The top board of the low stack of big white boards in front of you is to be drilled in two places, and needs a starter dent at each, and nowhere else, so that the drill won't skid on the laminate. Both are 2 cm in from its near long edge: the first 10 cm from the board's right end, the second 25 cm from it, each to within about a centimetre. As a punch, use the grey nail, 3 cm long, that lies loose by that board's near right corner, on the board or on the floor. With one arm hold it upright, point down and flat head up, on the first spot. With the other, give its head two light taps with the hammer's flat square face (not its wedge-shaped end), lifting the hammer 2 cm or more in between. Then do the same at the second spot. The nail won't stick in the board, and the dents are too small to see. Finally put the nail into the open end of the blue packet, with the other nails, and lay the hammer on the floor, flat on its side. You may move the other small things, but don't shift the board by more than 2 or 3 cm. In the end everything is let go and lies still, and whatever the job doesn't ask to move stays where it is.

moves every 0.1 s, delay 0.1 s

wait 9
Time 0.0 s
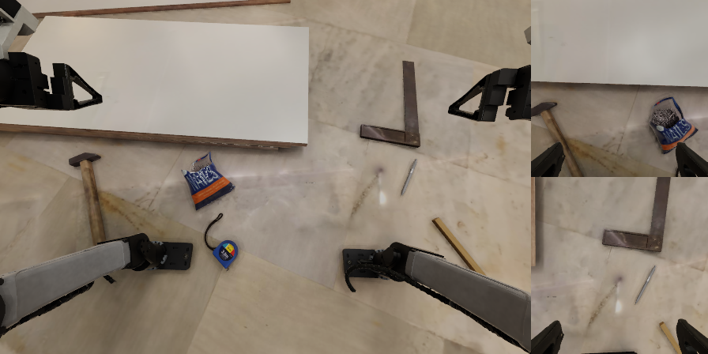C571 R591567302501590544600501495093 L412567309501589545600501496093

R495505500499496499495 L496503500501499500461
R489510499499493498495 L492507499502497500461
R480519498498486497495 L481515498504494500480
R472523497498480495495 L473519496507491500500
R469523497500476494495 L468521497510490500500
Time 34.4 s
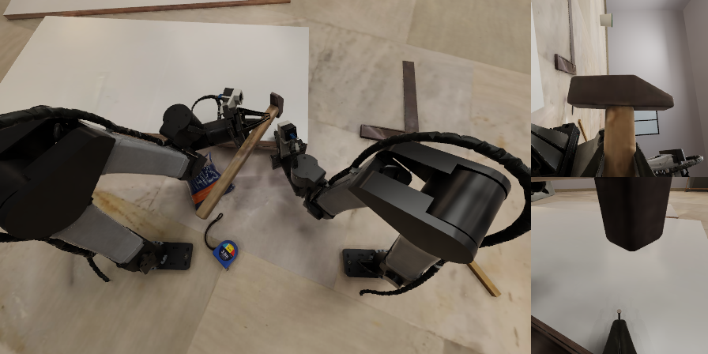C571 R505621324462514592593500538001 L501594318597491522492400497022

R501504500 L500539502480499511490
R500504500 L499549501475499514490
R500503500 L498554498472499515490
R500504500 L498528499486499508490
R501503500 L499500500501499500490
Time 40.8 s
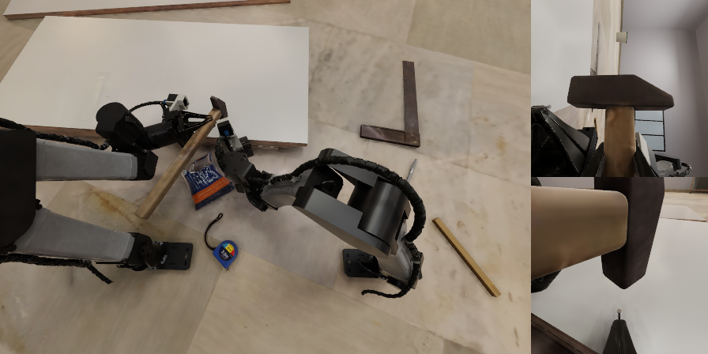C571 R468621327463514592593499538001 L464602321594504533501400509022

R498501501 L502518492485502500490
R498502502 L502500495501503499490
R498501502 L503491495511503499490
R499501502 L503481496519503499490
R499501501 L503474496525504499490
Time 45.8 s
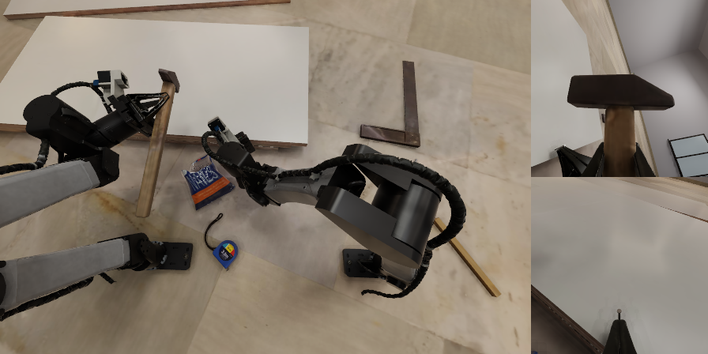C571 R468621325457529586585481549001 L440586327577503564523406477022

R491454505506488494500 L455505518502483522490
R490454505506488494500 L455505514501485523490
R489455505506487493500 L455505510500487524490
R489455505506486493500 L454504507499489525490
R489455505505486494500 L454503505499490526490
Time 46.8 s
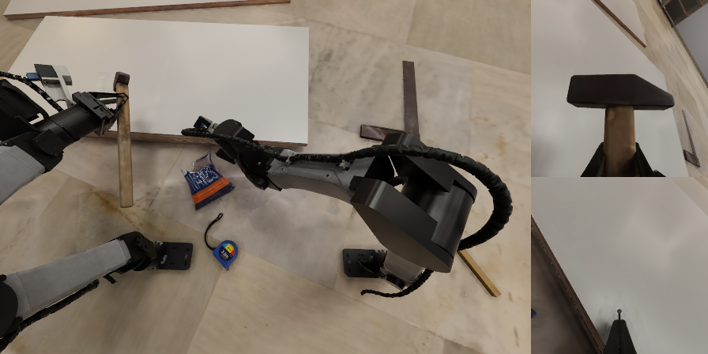C571 R466622325451551570557458571001 L405593332534539585574433501022

R490456505505488500500 L465494497500498519490
R490455505505490501500 L470495497500499516490
R490456505505489501500 L466496496500498516490
R489456505505488500500 L465498494500498517490
R489456505505489501500 L468498495499498515490
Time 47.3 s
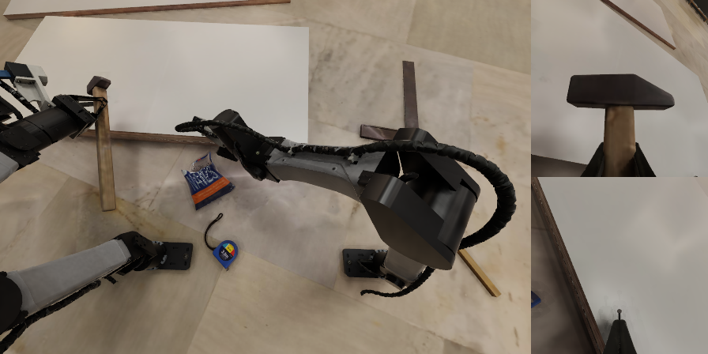C571 R466622325449559563545455577001 L394595329520548586585448509022

R489456505505488501500 L465497493499497516490
R488456506505488502500 L463497491499497517490
R487456507505489503500 L465497491500498516490
R486456509505488503500 L463498489500497516490
R485458509505487503500 L464498487500497517490
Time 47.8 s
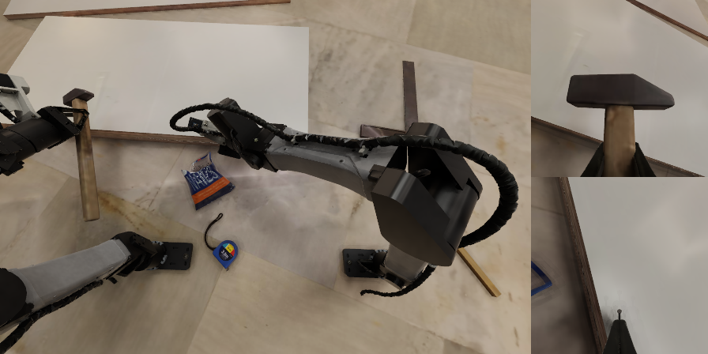C571 R466621324449568553529456585001 L378598323500556583593469520022

R485461509505488503500 L467498488500497516490
R486466509505487502500 L467500484500496516490
R487470508504487501500 L467502481500496517490
R487470508504487502500 L470502481501496516490
R486468509504487503500 L469501479501495517490
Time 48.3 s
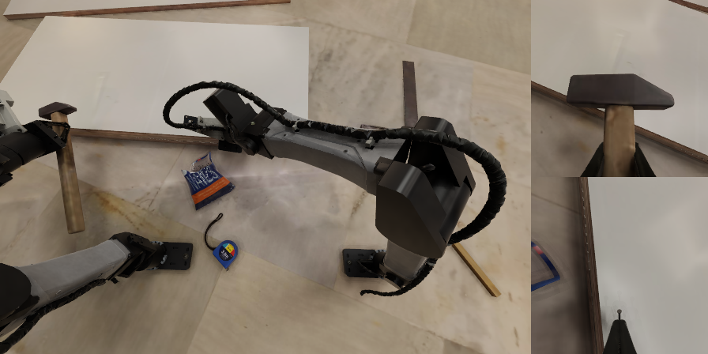C571 R465619324449574543514458590001 L365602313482559578594488531022

R486468508503486503500 L468498478502495519490
R485468508503487503500 L470495480502495519490
R485469508503485503500 L470499480501495518490
R486470507502484503500 L471502480501495517490
R487471507503486504500 L477500487502497514490
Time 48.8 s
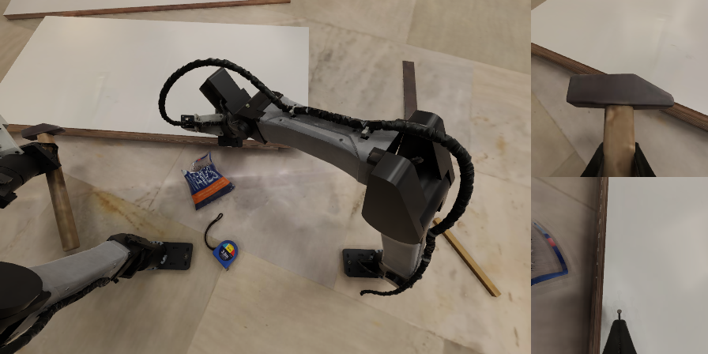C571 R464619325449580533499462592001 L356607303466559573592504540022

R487472505502486504500 L485510494501499508490
R485472502501484504500 L491518502501501503490
R484471503502486506500 L494519505502502501490
R481472496502486506500 L496529504500502497490
R478474488502485506500 L498534504500502496490
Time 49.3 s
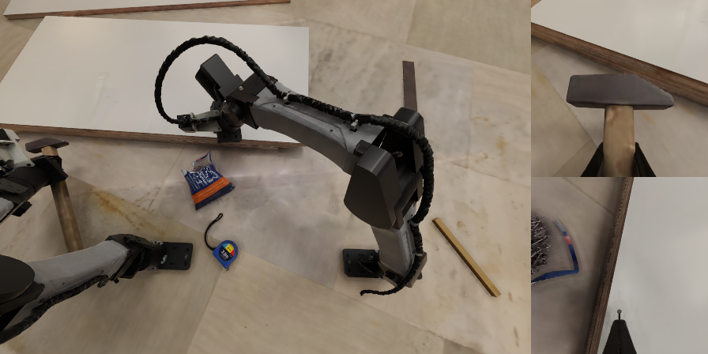C571 R463619324450584520484468593001 L353615299460561568590510543022

R476473489503486507500 L497527505501502497490
R471474481503485508500 L497524505502502497490
R465474472503483508500 L497519506502502497490
R467473478504486509500 L496510507504502499490
R467472479503486509500 L496505506504502500490
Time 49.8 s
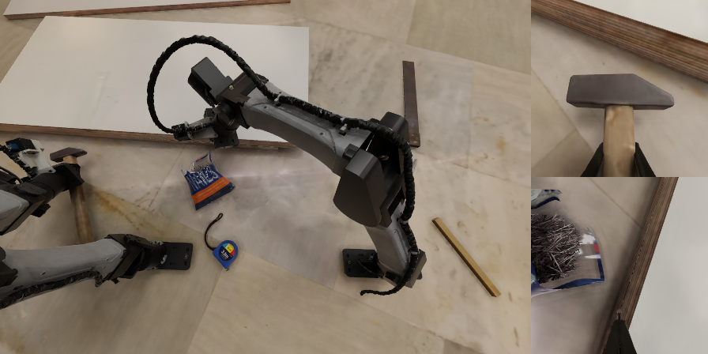C571 R459620316450586509470473592001 L353627298465567565590506543022

R470473483503488509500 L497500506504502500490
R471472485503488510500 L497499506504502500490
R475474488504490510500 L498500505504502500490
R476475488504491510500 L498499505504502500490
R476475491504492510500 L498500505504502500490
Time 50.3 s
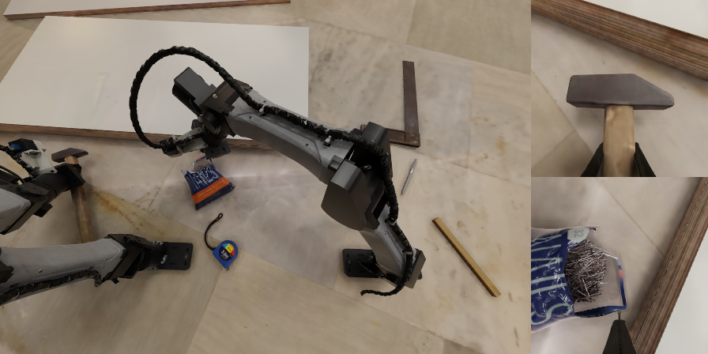C571 R454620309451587501460476588001 L353628298464567565590506543022

R476476494504493510500 L499500505504502499490
R476476495504493510500 L499500505504502499490
R477476495504493510500 L499501505504502499490
R479474497504494510500 L499501505504502499490
R479475497504495510500 L499501505504502499490
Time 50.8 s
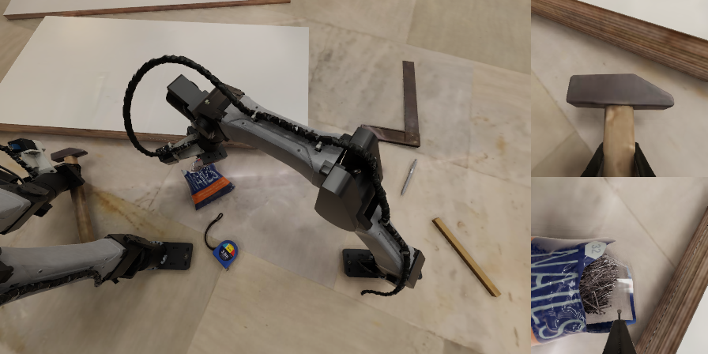C571 R451622305452588497455478587001 L353628298464567565590507543022

R480477498504495510500 L499501505504502499490
R480477499504496511500 L499501505503502499490
R481476501504496511500 L500500504503502499490
R481474502504496511500 L501499505503502499490
R482474503504496511500 L501499505503502499490
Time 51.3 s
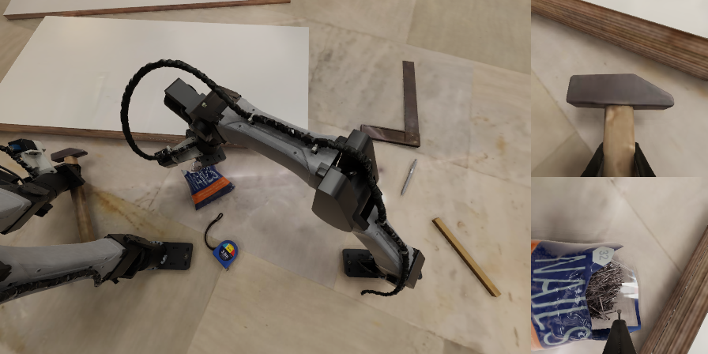C571 R451623303453588496453480586001 L352628298464566565590507543022

R482474503505497511500 L501499505503502499490
R482473503505497511500 L501499505503502499490
R482473503505497512500 L501499505503502499490
R482473503505497512500 L501499504503502499490
R482473504505497512500 L501499504503502499490
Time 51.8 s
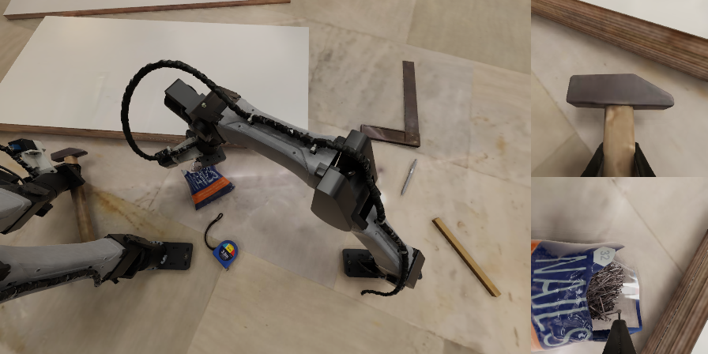C571 R451623303454588495453480586001 L352628299464566566590506543022

R481471504505497512500 L501498503503501499490
R481471504505497512500 L500498502
R481471504505497512500
R481471504505497512500
R481471504505497512500
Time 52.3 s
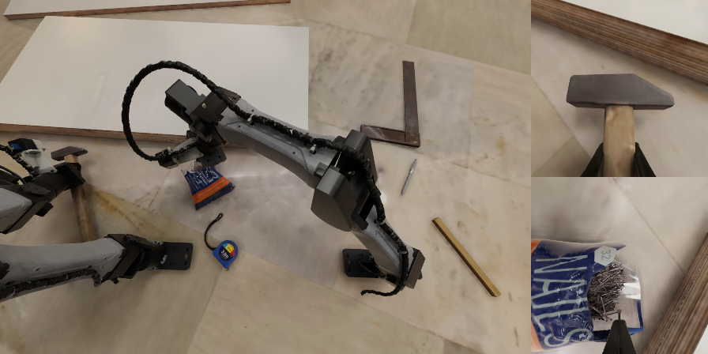C571 R451624303453588495453481586001 L352628299465565567591506542022

R482472504505497511500
R485475504505498510500
R489480503504498507500
R493485502503499505500
R495486502503499504500
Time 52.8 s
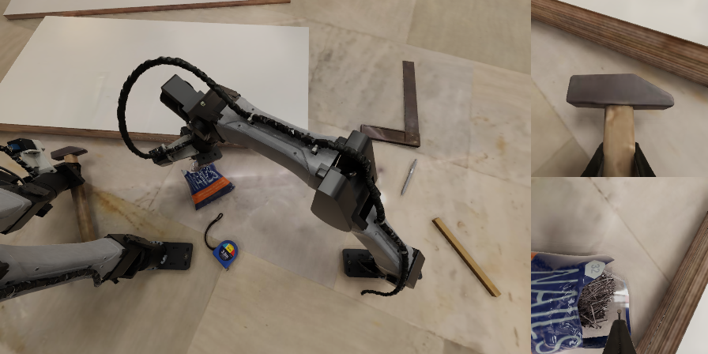C571 R447620304448585496453476585001 L353628300465565568591505542022

R496487502503500504500
R496487502502500504500
R496487501502500504500
R496488501502500503500
R497488501502500503500
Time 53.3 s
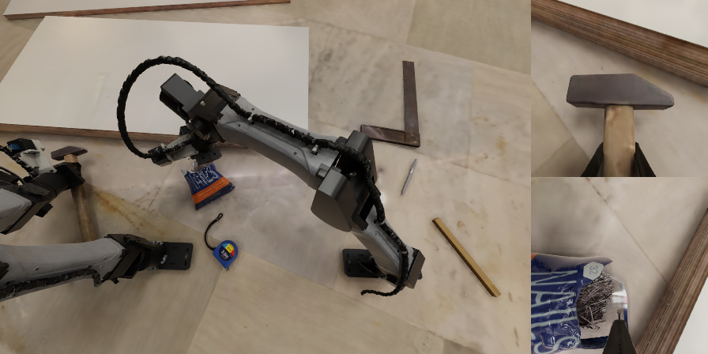C571 R447620304447585496453475584001 L353628300466565568591504542022

R497488501502500503500
R497488501502500503500
R497488501502500503500
R497488501502500503500
R497488501502500503500
R497488501502500503500
R498489501502500503500
R499490501
R500492501
R501495500
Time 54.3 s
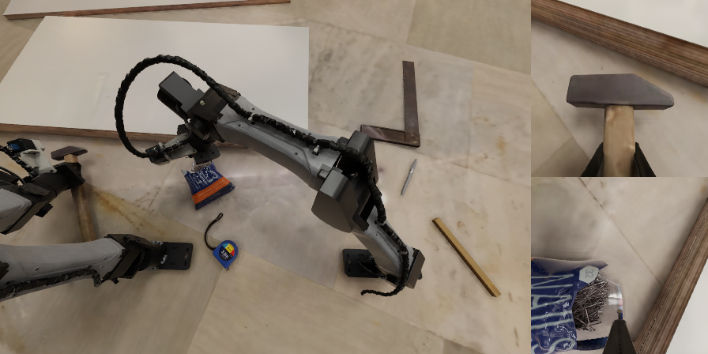C571 R446618304445584497453472584001 L353628300466565568591504542022

R502497499
R502498499
R501498499
R501498500
R501498500
R501498500
R501498500
R502498500
R501498500
R501498500
R501499500
hold
R502506498499500498500 L501507499499500499490
R502513496498500497500 L502514498498500497490
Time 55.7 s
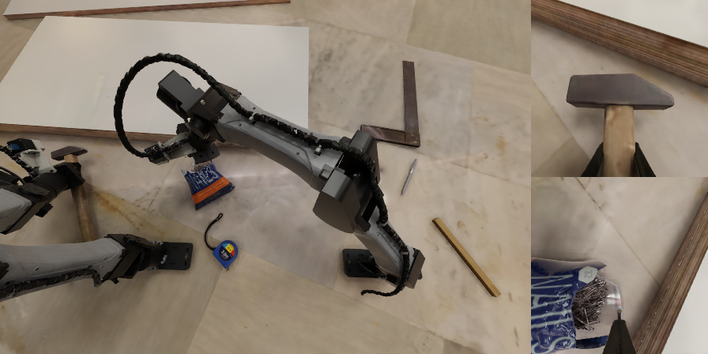C571 R446617304445583497453472584001 L353628300466565568591504542022

R503521494497500496500 L504521497497500496490
R503528493497500495500 L505525496496500495490
R504533494496500494500 L505522496497500496490
R502531497497500495500 L504517497498500497490
R502528500497501495500 L502509499
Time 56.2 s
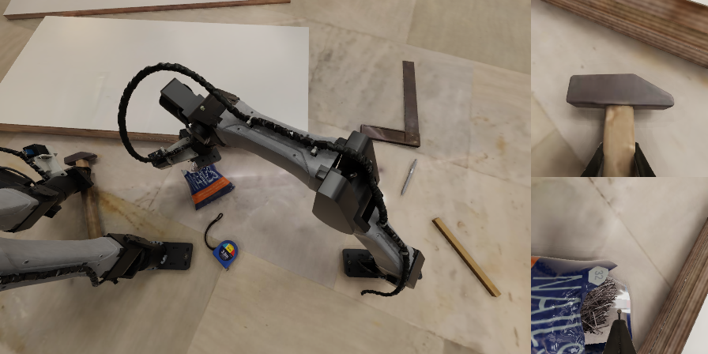C571 R446621302447585496452474584001 L354636298470569565591500542022

R503532500497501495500 L501507499499501499490
R503535499496501494500 L501506499499501499490
R504537499496501493500 L502506499498501498490
R504539499496501493500 L503507499
R504539499496501493500 L503507499498501498490
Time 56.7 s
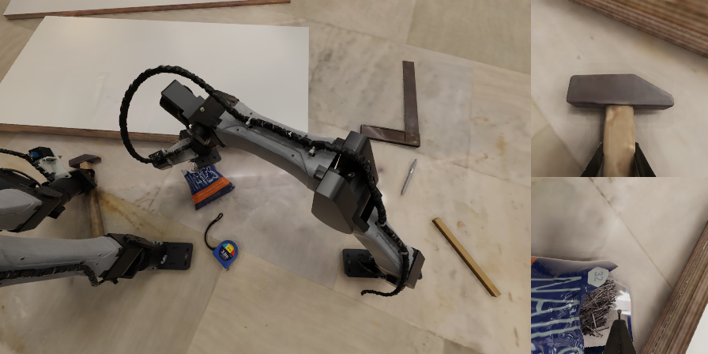C571 R446623302448585495452475584001 L354638298471570565591499542022

R504536499496501493500 L503507499498501498490
R504531499496501494500 L504507499498501497490
R503526499497501495500 L504507499498501497490
R503523499497501496500 L504507499498501498490
R503522499497501496500 L504507499498501498490
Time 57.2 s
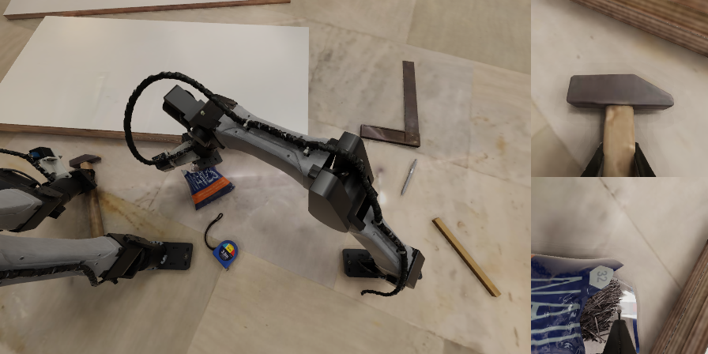C571 R447625302449586494451477584001 L354638298471570565591499542022

R503522499497501496500 L504507499498501497490
R503522499497501496500 L504507499498501497490
R503522499497501496500 L504506499498501497490
R503522499497501496500 L504506499498501497490
R503522499497501496500 L504506499498501498490
R503519499498501496500 L504506499498501497490
R502511500 L504506499498501497490
R501503501 L504506499498501497490
R501499501 L504506499498501497490
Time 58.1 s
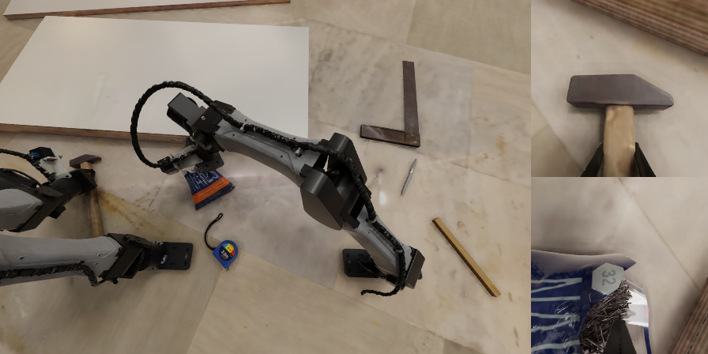C571 R447631302452587492451480585001 L354638298471570565591499542022

L504506499498501498490
L504506499498501498490
L504506499
R501498501 L504505499
R501498501 L504505499
L504505499
L504505499
R501498501 L504505499
L504505499
L504505499
L504505498
L504505498
L504505498
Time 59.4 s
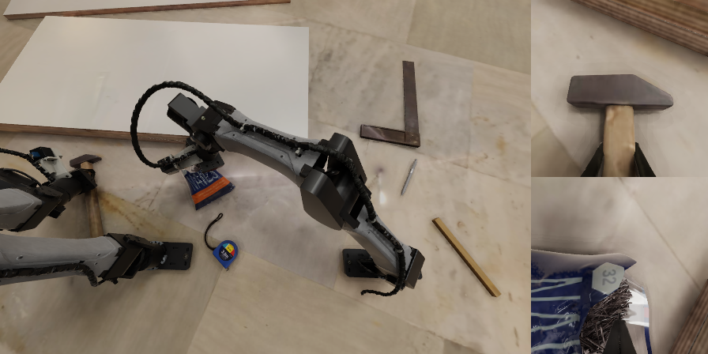C571 R447631302452587492451481585001 L354639298471570565591499542022

L504505498
R499498500 L504505498
R499498500 L504505498
R499498500 L504505498
R499498500500500501514 L504505498499500498526
R499498500500500501508 L505505498499500498526
R499498500 L505505498498500498522
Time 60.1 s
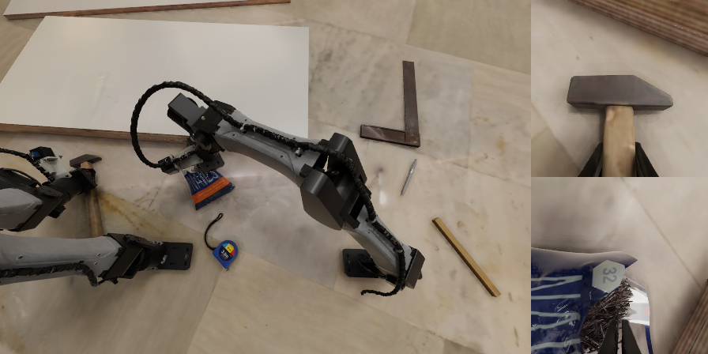C571 R448631302453588493451481585009 L354639299471570565591499541035

R499498500 L505506496497499497500
R499498500 L505507495497499497500
R499498500 L504507495497499497500
R499498500 L505507495497499497500
R499492500501499502500 L505500495497499497500
R499486501501499503500 L505493495497499497500
R498474501503499505500 L505479495497499497500
R497461501504499507500 L505466495498499498500
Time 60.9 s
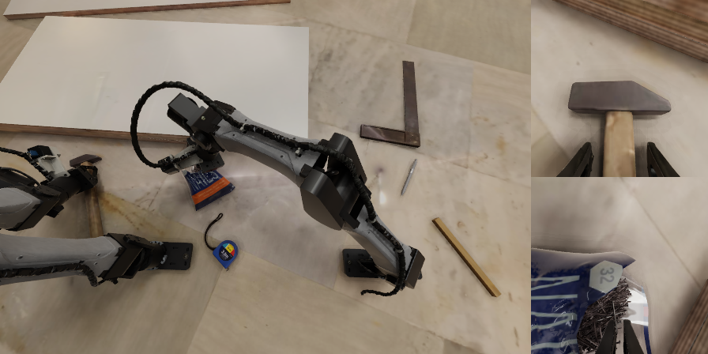C571 R448631302452588493451481585009 L353636299471569566591499541046

R496449502505499509500 L506458494497499498500
R496441502506499510500 L509459493496499496500
R497439501507499511540 L512461490495499494540
R498441501506499510540 L514462489494499492540
R499449500506499509540 L515470489494499492527
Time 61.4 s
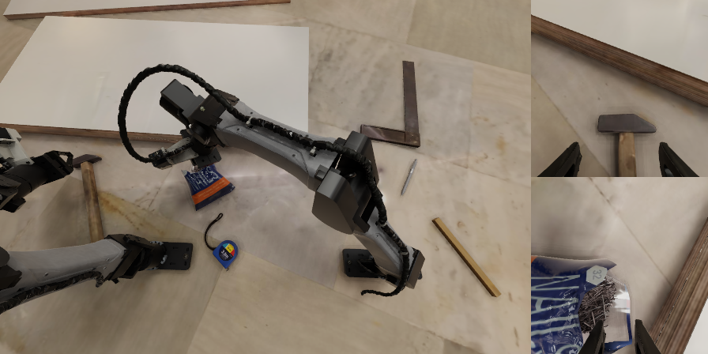C571 R446618303446584497453472584048 L351613301468565569591503540086

R499459500504499507540 L515478488494498492508
R500470500503499505537 L516496488493498491500
R500477500503499504518 L515506488493498492500
R500480499502499504500 L512510490494498493500
R500480499502499504500 L509508491495498495500
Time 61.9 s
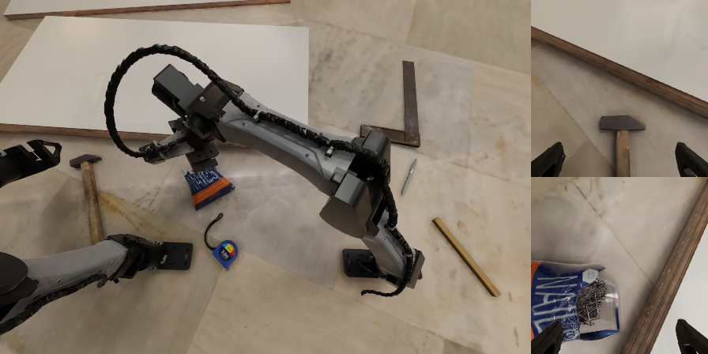C571 R446612303443582499454469583093 L352606300470567568592501540093

R500480499502499504500 L507506491496498496500
R500480499502499504500 L506505492496498497500
R500480499502499504500 L506504493497498497500
R500480499502499504500 L506504493497498497500
R500482499502499504500 L506504493497498497500
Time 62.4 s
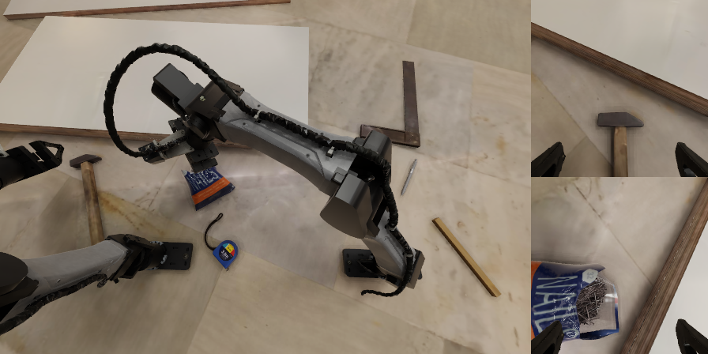C571 R446611303443582499454469583093 L353607300471568567592500540093

R500489499 L506504493497498497500
R500498499 L506504493497498497500
R499505500 L506504493497498497500
R499507500 L506503494497498498500
R498506500 L504503495498498499500
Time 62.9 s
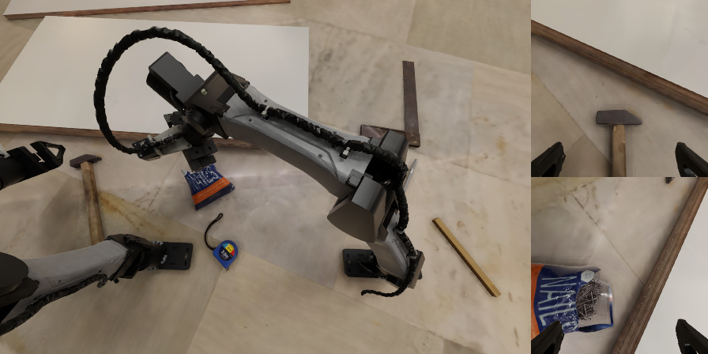C571 R446606303440580501455466583093 L354607299472569566592499540093

R498506500 L502503496
R498506500 L501505496
R498506500 L501505497
R498506501 L501505497
R498506500 L501505497
R499506501 L501505497
R499506501 L501505497
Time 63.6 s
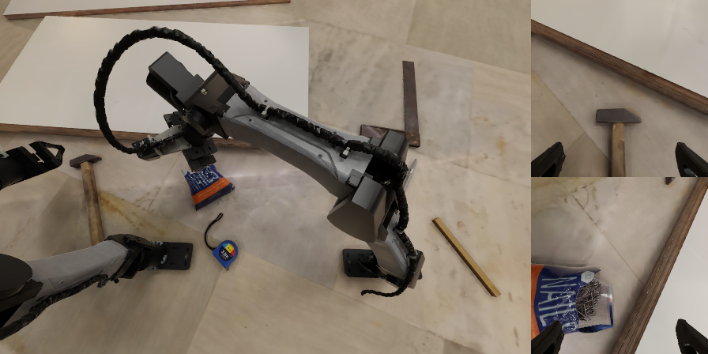C571 R446606303440580500455466583093 L354606299471569566591499540093

R499506501 L501505497
R499507501 L501504497
R499507501 L502504498
R499506501 L502503499
R499507501 L502502499
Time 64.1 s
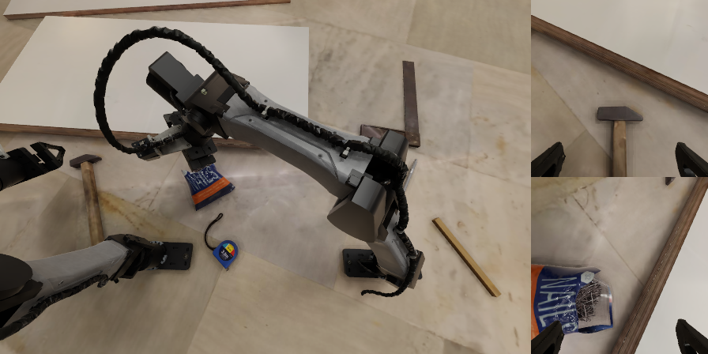C571 R446606303440580500455466583093 L354607298471570565591500541093

R499507501 L501502499
R499507501 L502502499
R499507501 L502502500
R499507501 L502502500
R500506501 L501502499
R500507500 L501502499
R500507500 L501502500
R500506500 L502502500
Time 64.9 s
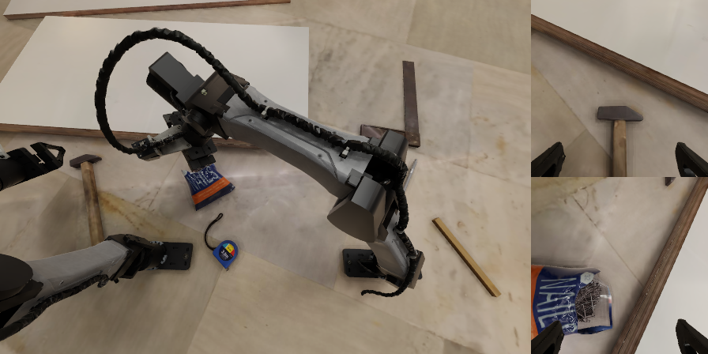C571 R446606303439580500455465582093 L354607298470570565591500542093

R500505500 L502502500
R500505500 L501502500
R500505500 L501502500
R500504500 L501502499
R500504500 L501502500
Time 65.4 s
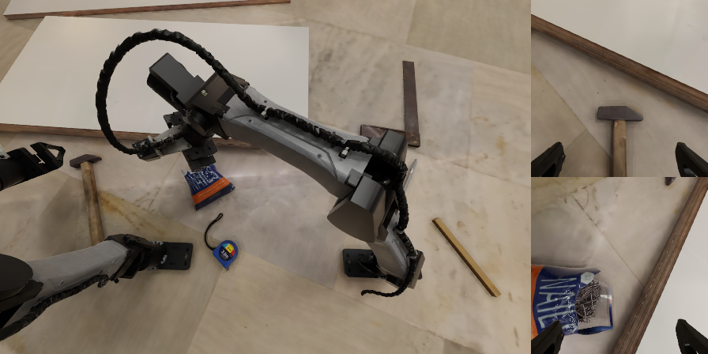C571 R446606303439580500455465582093 L354607298470570565591500542093

R500505500 L502502500
R500505501 L502502500
R500504501 L501502499
R500505500 L501502499
R500504500 L502502500
